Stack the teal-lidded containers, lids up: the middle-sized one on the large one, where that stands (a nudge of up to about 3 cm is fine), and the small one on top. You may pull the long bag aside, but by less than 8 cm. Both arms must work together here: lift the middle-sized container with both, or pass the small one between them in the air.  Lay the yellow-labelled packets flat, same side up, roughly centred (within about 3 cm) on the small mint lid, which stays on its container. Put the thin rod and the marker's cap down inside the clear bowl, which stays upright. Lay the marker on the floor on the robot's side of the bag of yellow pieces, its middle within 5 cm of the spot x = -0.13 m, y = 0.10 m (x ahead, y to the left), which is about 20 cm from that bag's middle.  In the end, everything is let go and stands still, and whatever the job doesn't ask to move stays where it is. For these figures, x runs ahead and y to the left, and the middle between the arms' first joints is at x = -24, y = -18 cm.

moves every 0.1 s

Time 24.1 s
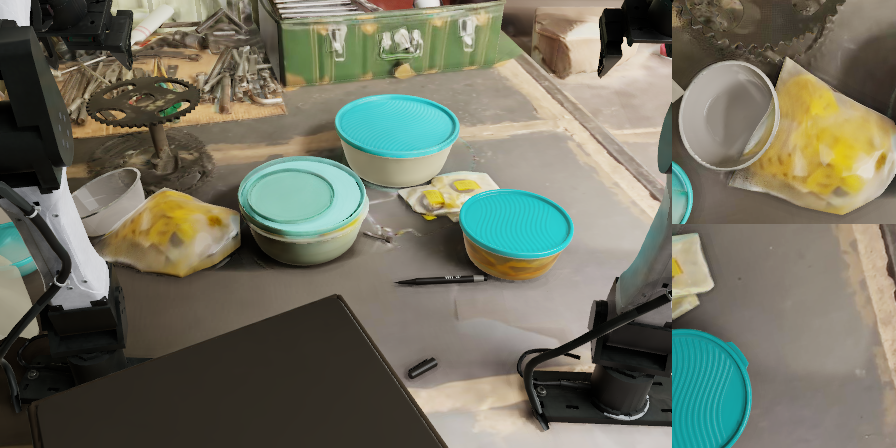C537 R598586447501588548600502494092 L420586453502587549600500497092

R499507497500500501500 L509504499
R498513493500501502500 L519508498
R498520486502504509500 L535512496499500496500
R499521481505507516500 L544512494500498494500
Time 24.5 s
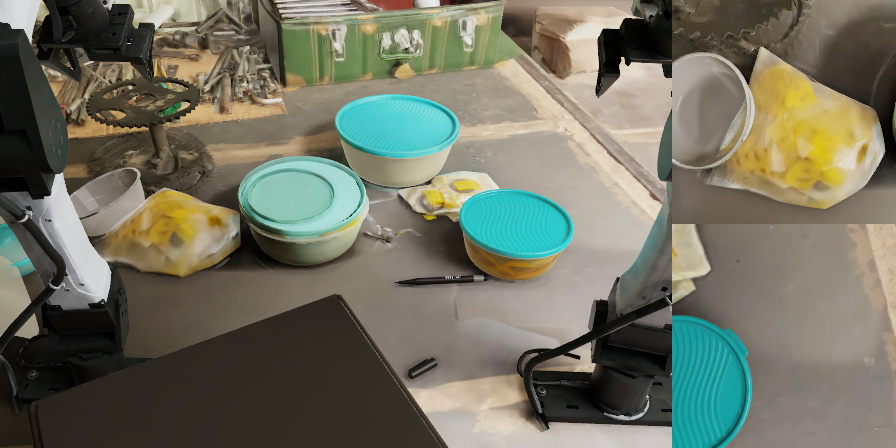C537 R599594444499589545599506491092 L429591453506589546600498492092

R497526473506512526490 L556516492497497488494
R493531471507513534490 L564521491494495483494
R488535470506515541488 L571524490492494479493
R485535471506515545492 L574524489491494476500
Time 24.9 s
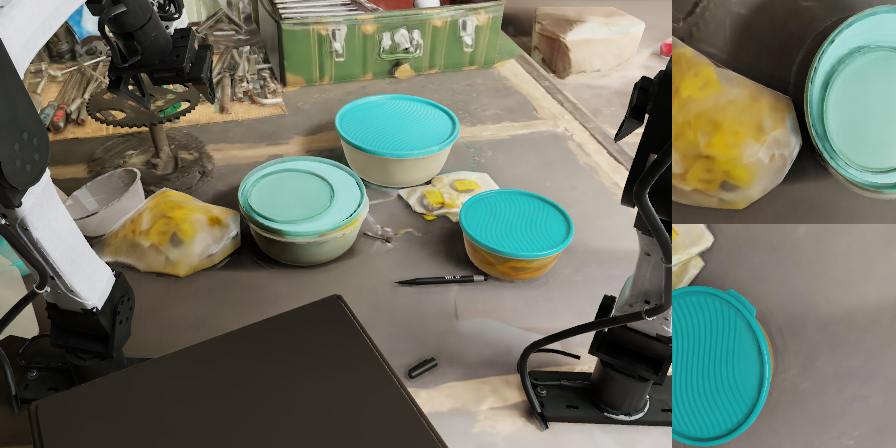C537 R602609430480586547588537470077 L451600450519590540598484490084

R480534474506513546491 L577523487489494474494
R477534477506512546495 L578522485487495473495
R476530486507509540500 L580522484485496474493
R477530493506508535500 L580524484483496475495
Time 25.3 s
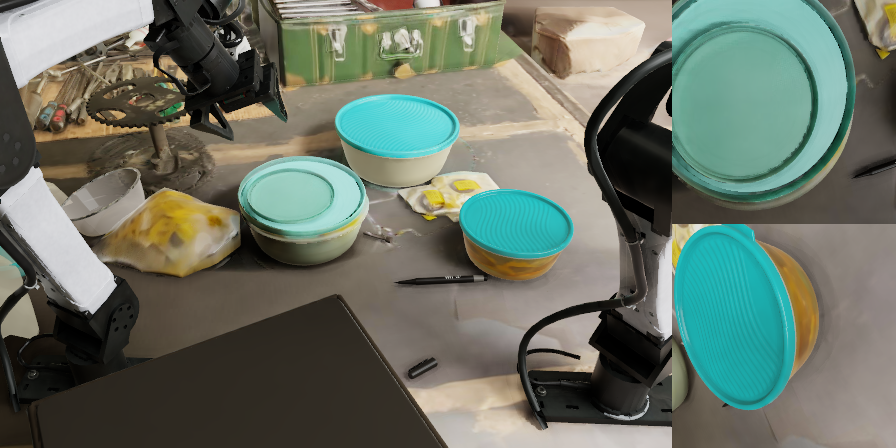C537 R596626420450571550554570454070 L477608448541585532591459492076

R479523504507505522500 L580526484482497475494
R481519512507504513500 L579526483482498476500
R486511516507503506500 L578527482481499477500
R485506514504503506500 L578527482480500478500
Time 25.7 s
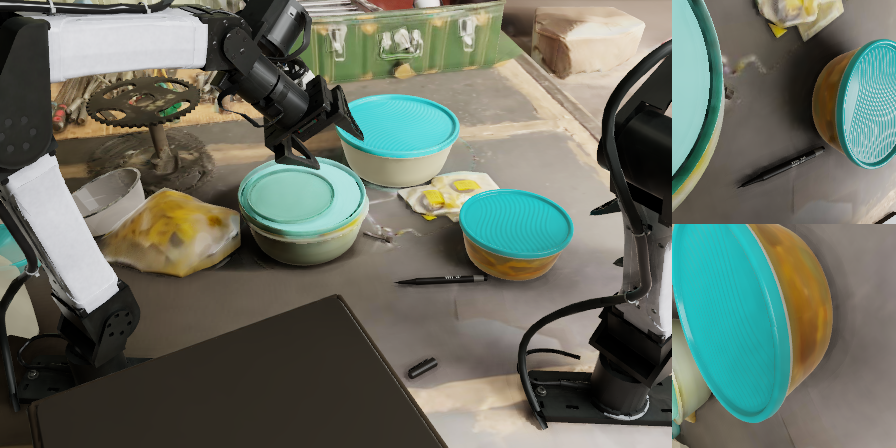C537 R591636421443563553544578456070 L504617446563574523577436497071

R490498510503503505500 L575529483480500480500
R493495506502503505500 L572530484481500483500
R497493505502502504500 L560532486484500489500
R497494505502502502500 L550532489487500494500
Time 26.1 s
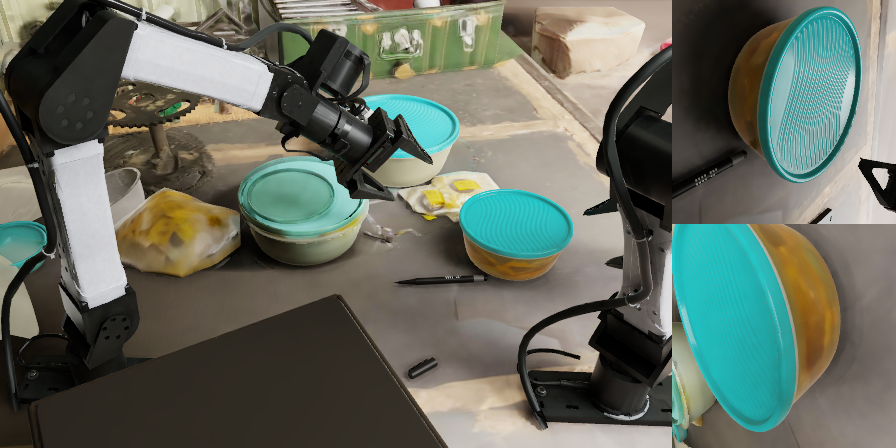C537 R589636422442561554542579455070 L527627443576564513564423505071

R497494505503501502500 L534526494491499497500
R498494505503501502500 L525517498495499498500
R498494504503501502500 L516503501498499497500
R498494504503501502500 L511496502
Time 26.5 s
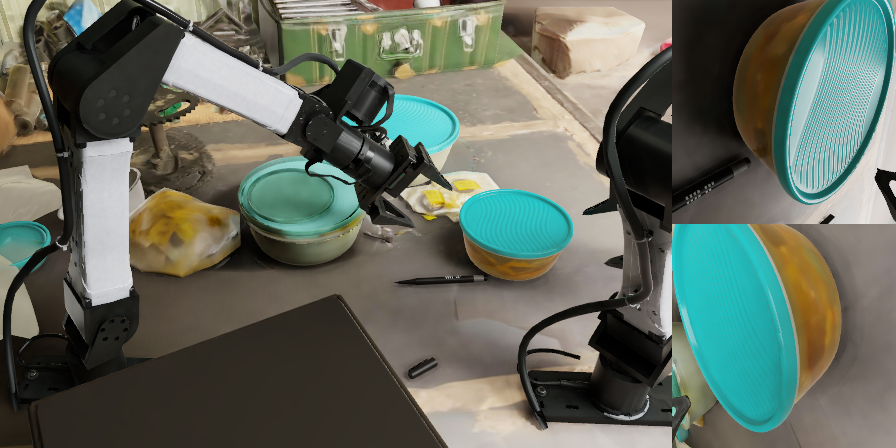C537 R589636422442562554541579454070 L533635441575565509564424510071

R498494504503501502500 L509492503
R498494504503501502500 L508492503
R498494504503501502500 L508492502
R498495504503501501500 L508492502
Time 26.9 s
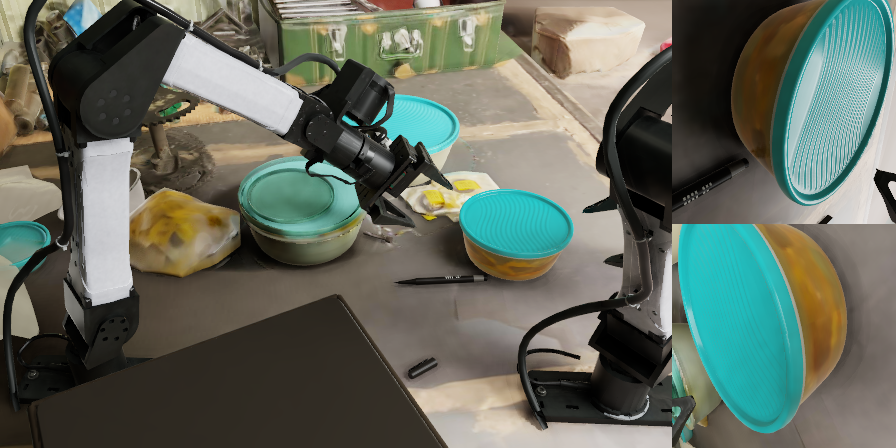C537 R589636422442560555540580455070 L533635441576565509564424511071

R499496503 L508492502
R499498502 L508492502
L508492502
L507493503
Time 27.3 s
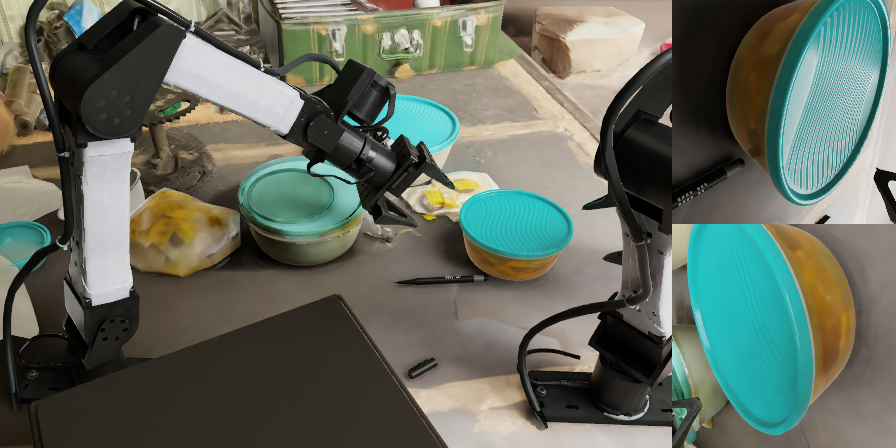C537 R589635423442559556540580456070 L534635441576564509563423511071

L505493503
L503495502
L503496502
L503496502
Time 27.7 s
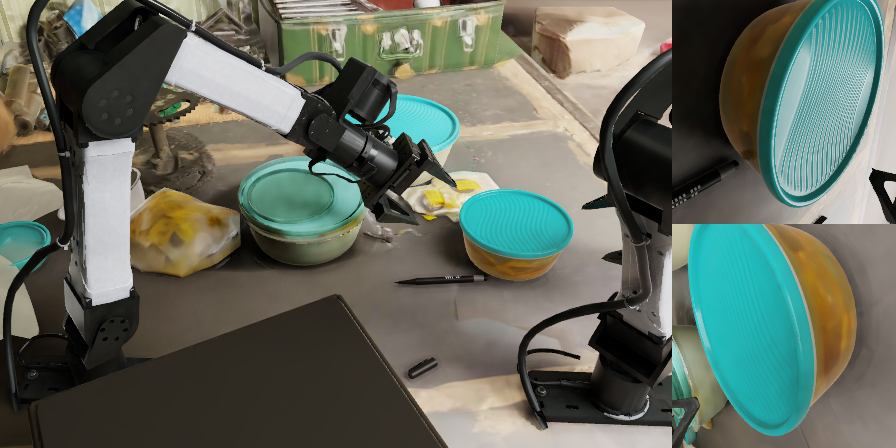C537 R589635423442559556540581456070 L535634441577564509563423510071

L503496502
L502496501
L502496501
L502497501
L502497501
L502497501
L502497501
L501497501
L501498501
hold
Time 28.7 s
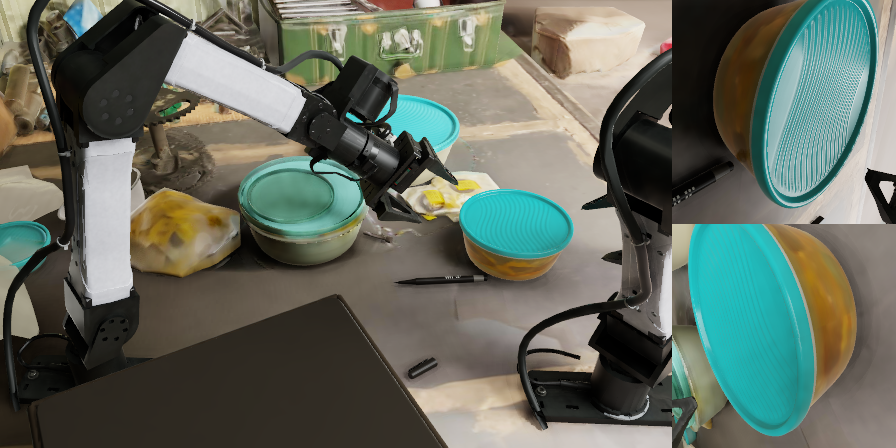C537 R589635423442559556540581456070 L535634442577563509562423510071

hold
R497506504 L506506501
R494512508 L511512502
R488518512 L517522502
R485521514497502504500 L520529502
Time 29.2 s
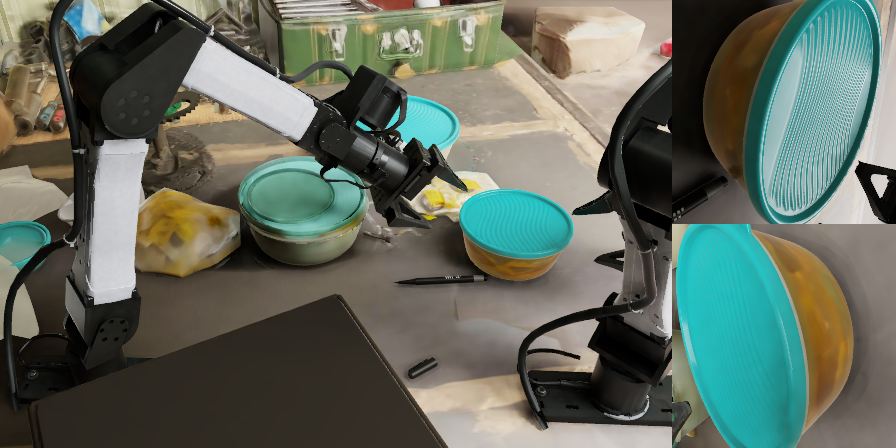C537 R587640427443560557545580461070 L540638442578562509561422509071

R484518512495503505500 L520525502
R485515509494504506500 L517520502
R489511507494504505500 L514512503
R491511506494504505500 L513509504
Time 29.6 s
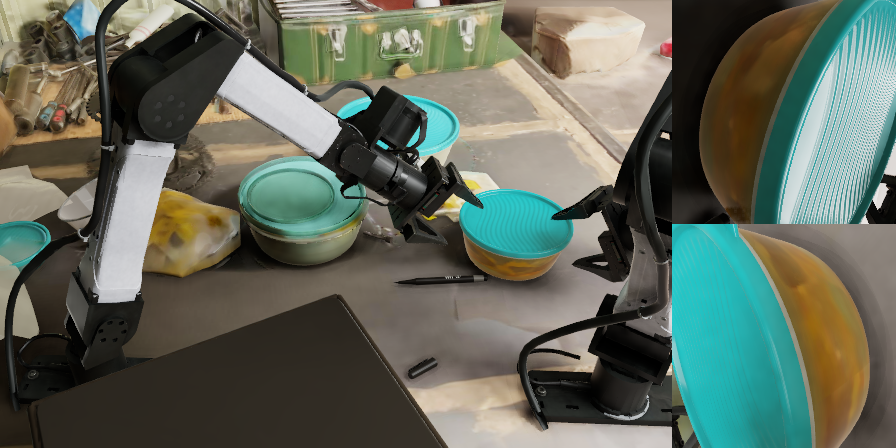C537 R582644431442558557543581461070 L546645442577563508562422509071

R495508503495504503500 L507506503
R498506500495504503500 L503504502
R501504499496503501500
R502502500497502500500
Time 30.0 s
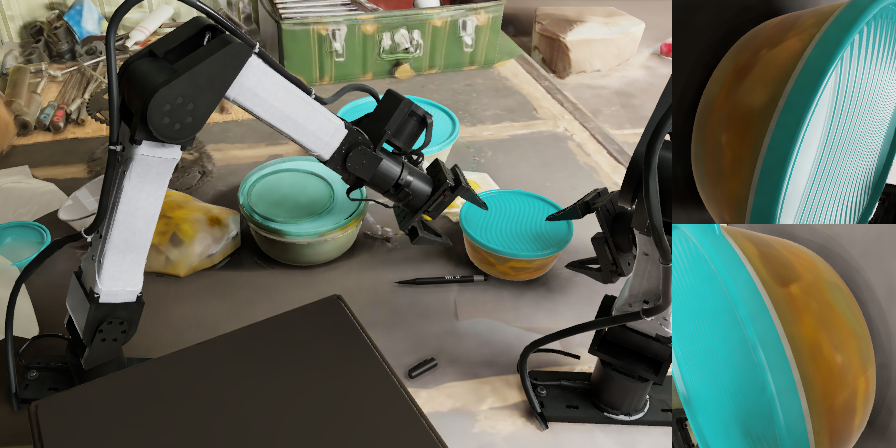C537 R581646432441558556540581457070 L548645443577563509562422510071

R502502500
R502502500
R503502500
R503502500
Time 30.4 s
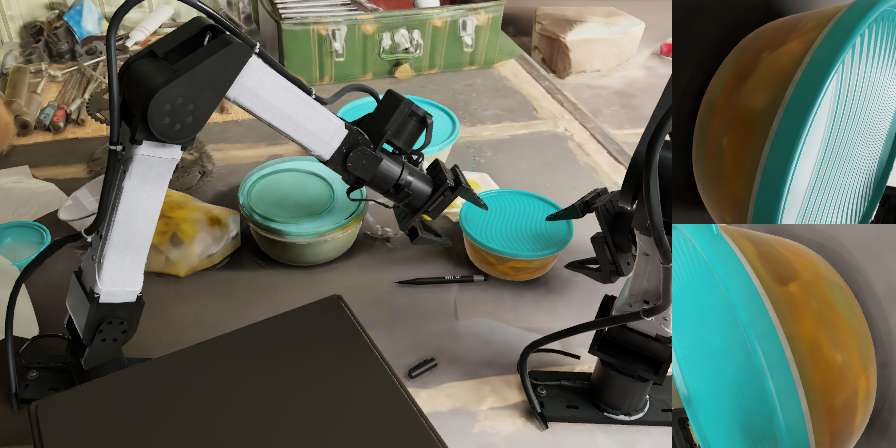C537 R581646432441558556539581457070 L548646443577563509562422510071

R503502500
R503502500
R503502500
R503502500
R503502500
R502501500
hold
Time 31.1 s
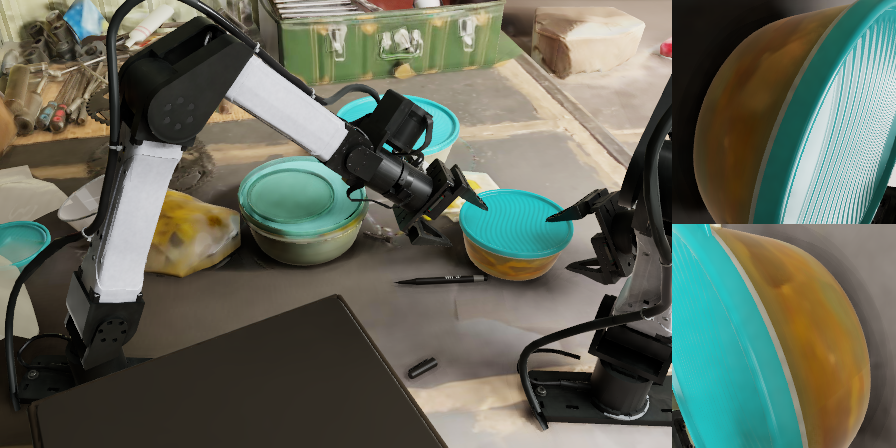C537 R581646431442559556540581456070 L548646443577563509562422510071

R501500500500500499460 L500500500500500500460
R501500500500500499460 L500500500500500500460
R501500501500500499460 L500500500500500500460
R501500500500500500469 L499500499500500500468
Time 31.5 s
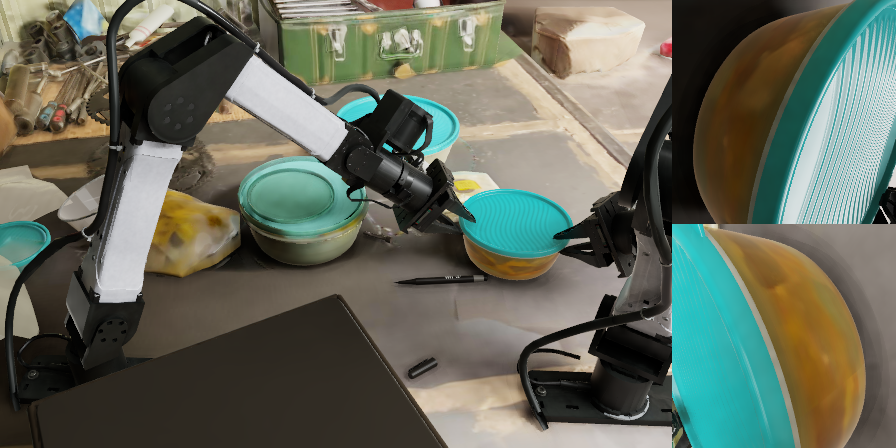C537 R581646431442559556540580456017 L548646443577563509562422510018

R501499500500500500482 L499500500500500500479
R501500500500500500485 L499500499500500500484
R501500500500500500485 L499500499500500500484
R501500500500500500485 L499501499500500500484
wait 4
R500490500 L500488499
R500480500 L500476500
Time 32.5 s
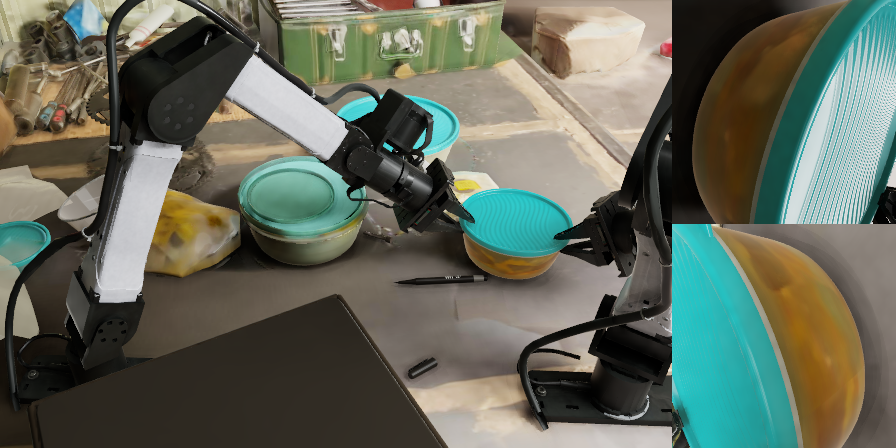C537 R581646431442560555540580455016 L548645443577563508563423510016

R499461503 L499455502
R499446507503499499490 L498438505
R495435522508498499490 L493427518506497497490
R489432533509496498490 L488425528508496496490
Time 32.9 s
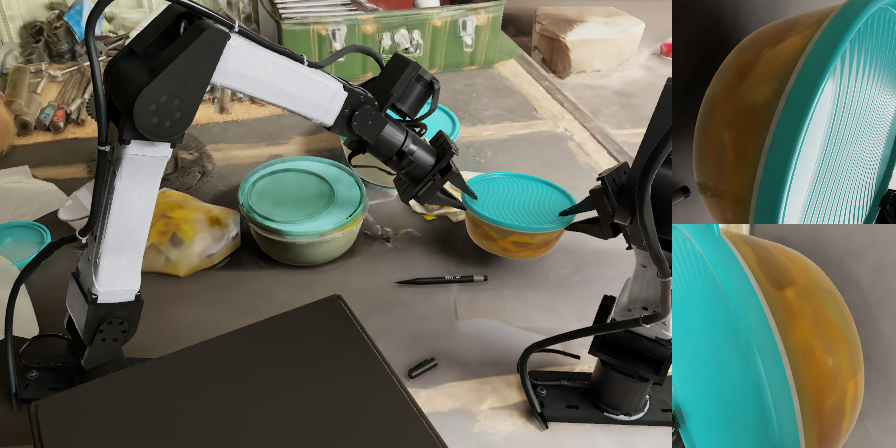C537 R580634432442562553540578452015 L547633444575566506565425515016

R481440541507496500490 L481433534507497496490
R476447544505497500490 L477440538506498495490
R472457549503497501490 L473451542505498496490
R470462550502497501490 L471456544505498496490
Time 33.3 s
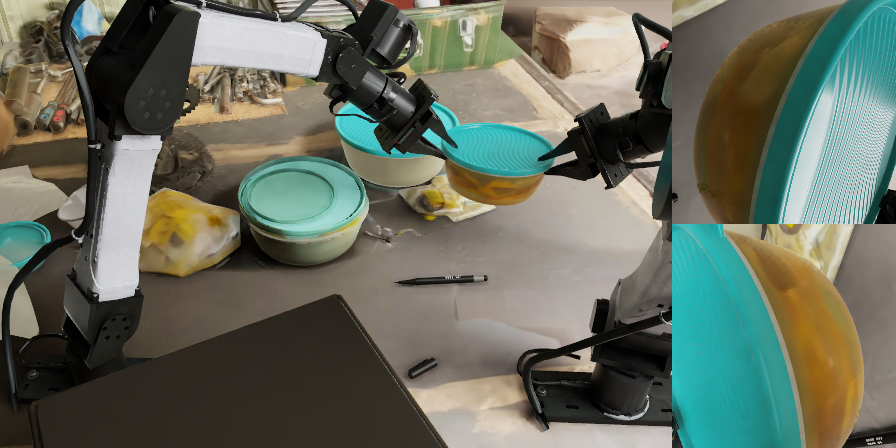C537 R573621447440562551543579456015 L539620457574566511564425517016

R470467553503497501490 L470461546505498496490
R470472554503497501490 L471465548505499496490
R471478554502498501490 L471472549504499496490
R471482554501498500490 L472477550504499496490
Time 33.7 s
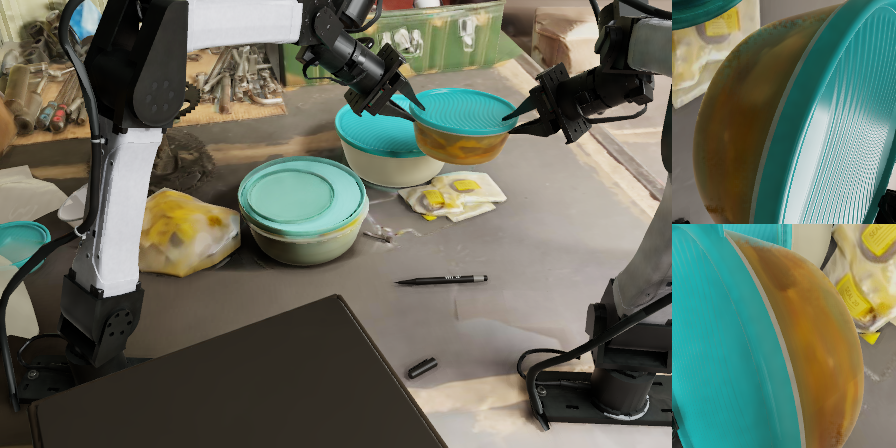C537 R564615464437561548545579459015 L529614472573566516563425520016

R470484554501498500490 L471480550504500496490
R470485556502498500490 L470481551505500496490
R469488556503498500490 L470484551505499496490
R469491556503498500490 L470488551505499496490
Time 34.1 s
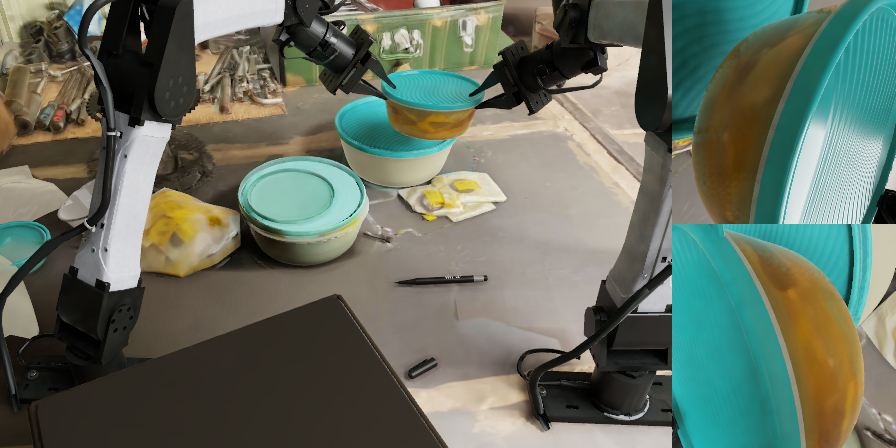C537 R554614482435561545547579460015 L519613489573566518562425523016

R469497555503498500490 L470494550505500497490
R470501554503498500490 L470499549505500497490
R475508543503498500490 L476506538505500497490
R481511532 L482511528505501497490
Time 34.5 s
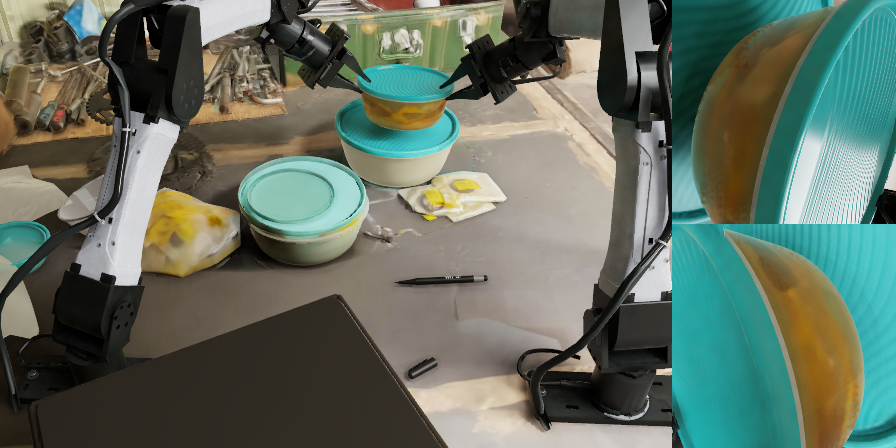C537 R546619498434561543548579461015 L511618503573565521561424525016

R489509519 L489509516505502498490
R492506511 L493507509504503498490
R494505506 L494507504504502498490
R494508503 L495510501503503498490
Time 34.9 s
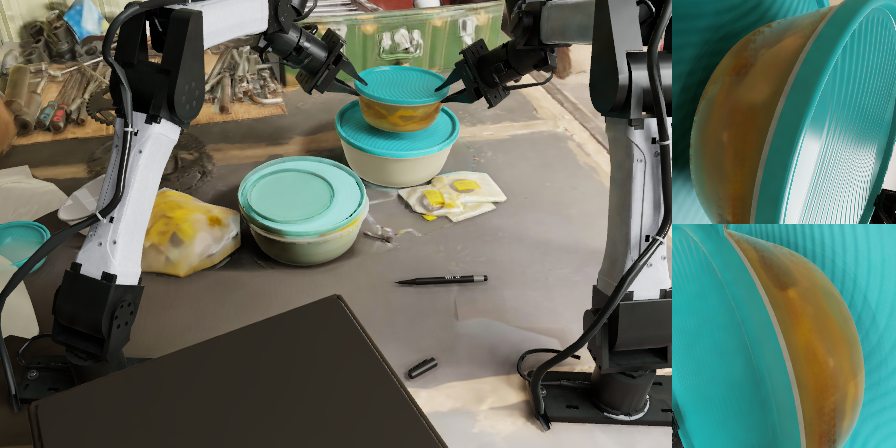C537 R546621501435560545548580463015 L511621507574563523559422522015

R493508500 L494510497
R492504500 L493505497
R493504499 L493504496
R493503499 L493504496
R493503499 L493504496
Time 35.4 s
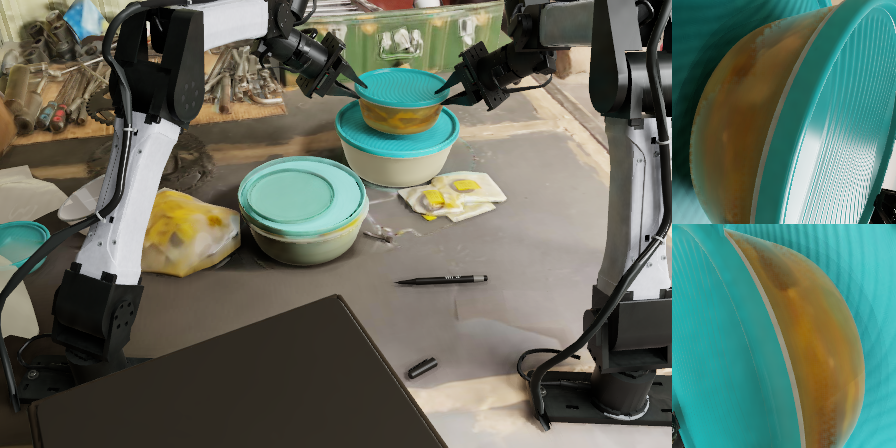C537 R546623501435561546548580463015 L511622508575562523558421521015

R493503499 L493504496
R493503499 L494503496
R493503499 L495503496
R495503499 L496502496
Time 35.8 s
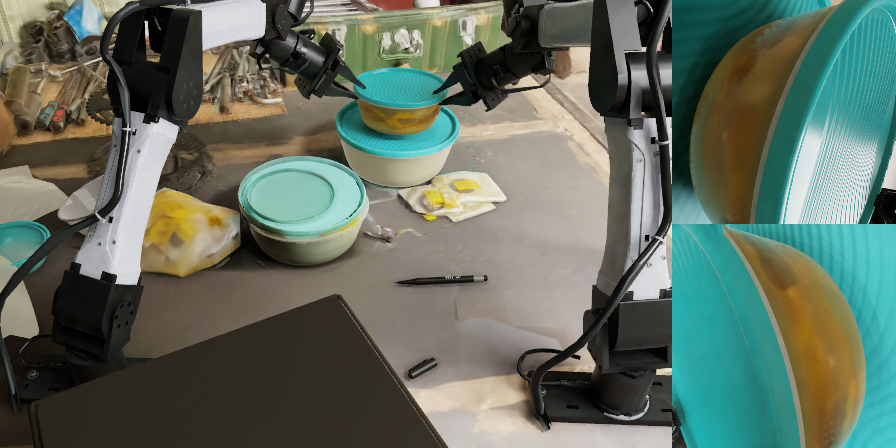C537 R545623501435560546548580464015 L510622508576561523558421520015

R496503499 L496502496
R496503499 L497502496
R496503499 L497502496
R496503499 L497502496
R496503499 L497502496
R496503499 L497502496
R497503499 L498502496
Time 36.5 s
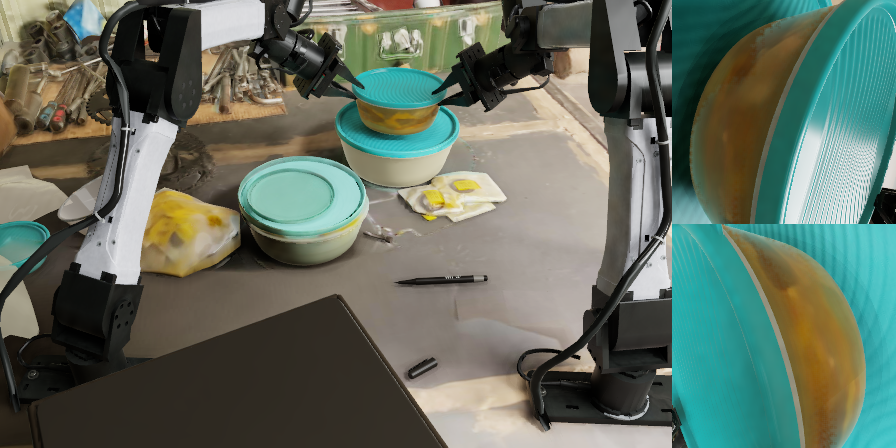C537 R544623501434560546548580464015 L509622508576561523558421520015

R498502500 L499502496
R499502500 L500501497
R499502500 L500502497
R499502500 L500501497
R499502500 L500501497
L501501497
R499502500 L500501497
L500501497
L501501497
R500502500499500500519 L501501497499500501519
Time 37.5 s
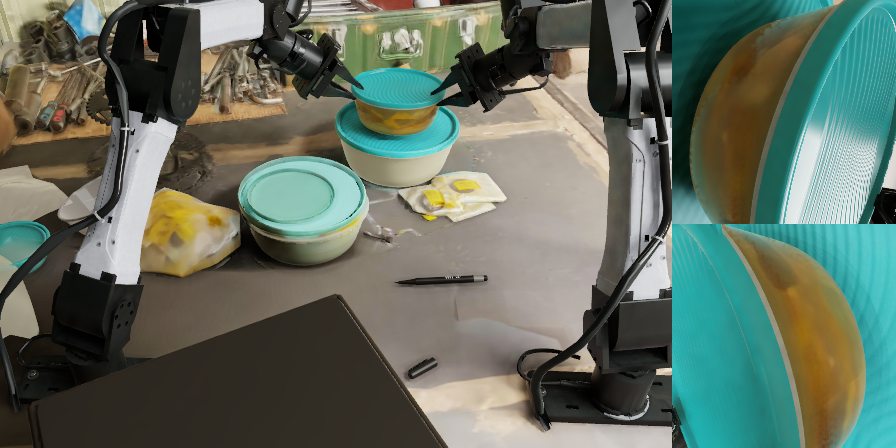C537 R544623501434560545548580464016 L509623507575562523558421520017

R500502500499500500519 L501501497499500501519
R500501500499500500515 L501500498499500501515
R503496501 L503493502
R506493502 L503492502
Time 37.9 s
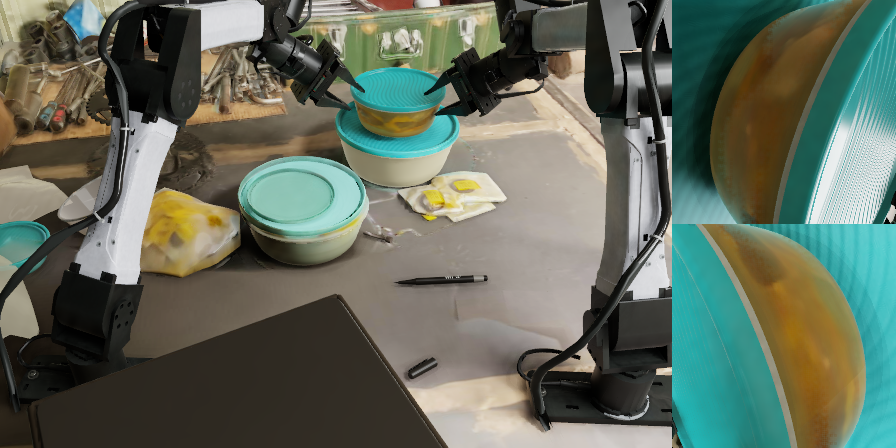C537 R542625501433560543548580463033 L508625506574564521561423520033

R506493502 L503492502
R512487497 L495486500
R519481492 L487479497
R529474486497504497508 L472469490
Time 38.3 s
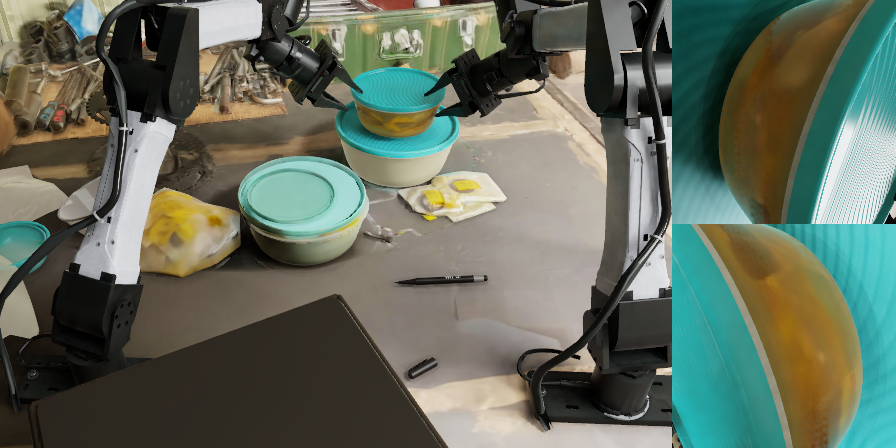C537 R543625499433562541548578461035 L506625504573565519562424521033

R537467481494507494508 L460459485
R542470484489513488521 L452458469502501499500
R542475491486517483517 L450460454502504500500
R541485497483524478529 L455471440502506501505
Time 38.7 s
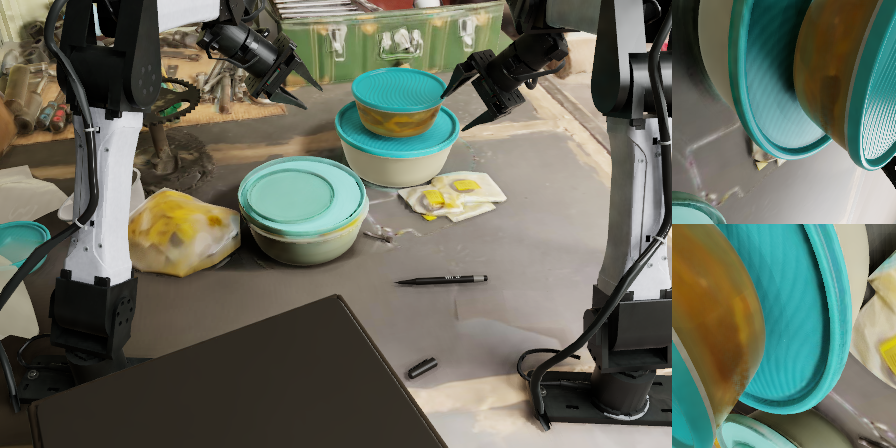C537 R551622489443577528551560438063 L488618492570569516565428524034

R540501500480529474521 L460481436503508501505
R537523502476534470522 L463492433502508502500
R531532504476535468513 L465498433501508502500
R532530509483532470506 L466501433501508502500
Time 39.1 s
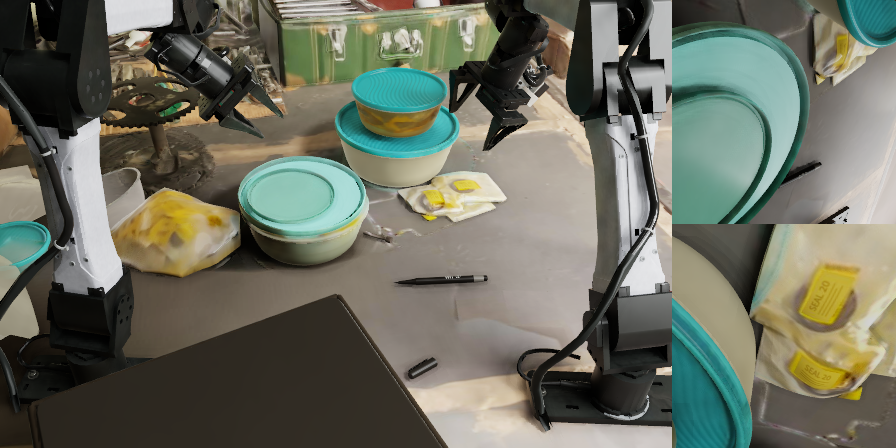C537 R556630486472595512543523413091 L474618466567574507571433522037

R537526511490528474500 L466502434501508502500
R538518511498520481500 L466502436502508502505
R534511509502513488500 L466502438503508502505
R527502506503508492500 L470500447504507502500
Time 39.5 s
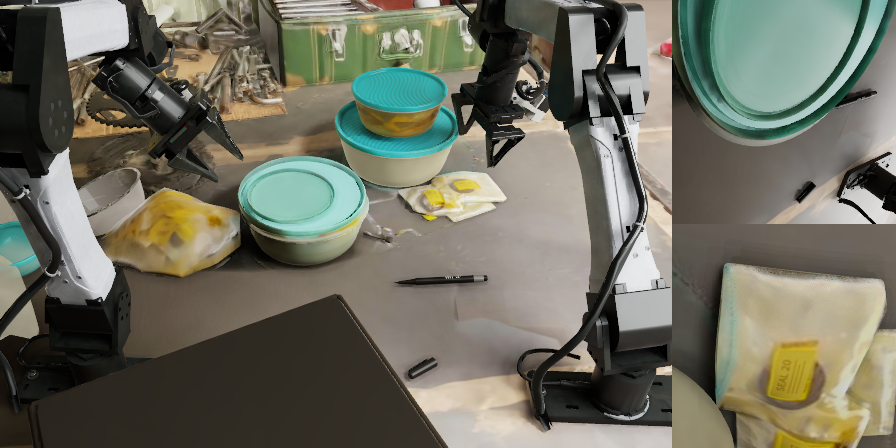C537 R560639488489599507532511406091 L461621441565576499575437520041

R522499501502505494500 L472499456504506501500
R520494502502505495500 L478498472505504501500
R520493502502505496500 L483499482505503501500
R519491502502504496500 L491498494505502500500
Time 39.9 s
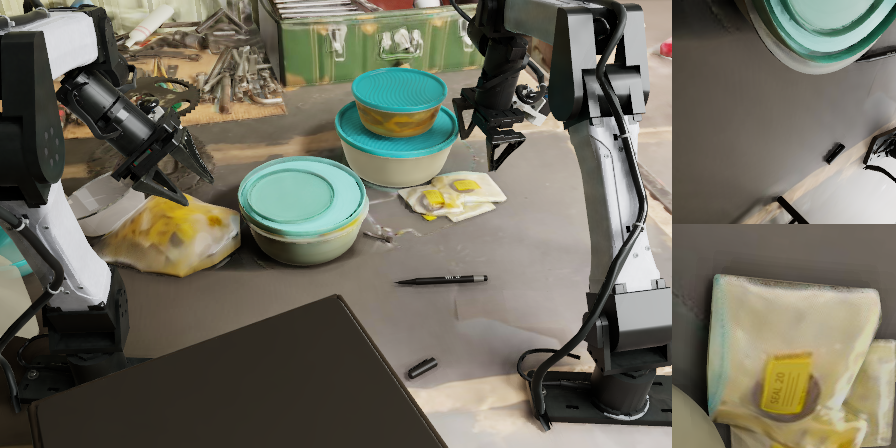C537 R561640488490599507531510406091 L454621429564577497576437515041

R519491502502504496500 L496497500503500500500
R519491502502504496500 L499497504
R519491502502504496500 L500497504
R519491502502504496500 L500497504
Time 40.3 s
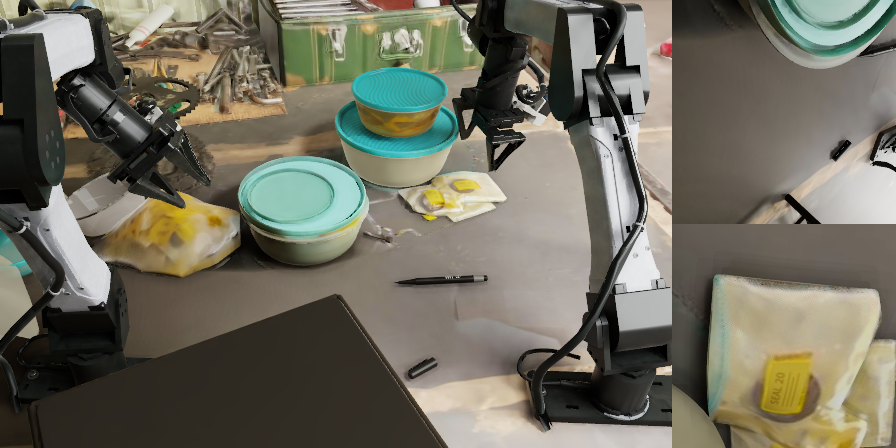C537 R561640488490599507531510405091 L453621429564577497577437512042

R519491502502504496500 L499496504
R516491503503504496500 L499496504
R509491502503502498500 L500496505
R504491501 L500496504
